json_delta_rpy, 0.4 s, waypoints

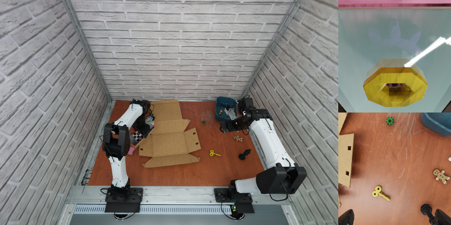R 311 -290 231, 35 8 -93, 22 -97 0, 94. L 336 238 114, -13 10 -99, -63 -77 0, 68. Camera -124 64 901, 63 -1 -78, 0 -100 1

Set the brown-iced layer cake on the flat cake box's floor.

{"right": {"position": {"x": -0.1, "y": 0.0, "z": -0.2}, "rotation": {"roll": 0.0, "pitch": 0.0, "yaw": -0.1}}, "left": {"position": {"x": 11.1, "y": -114.7, "z": -8.9}, "rotation": {"roll": 0.8, "pitch": 0.1, "yaw": -30.4}, "grip": 0.61}}
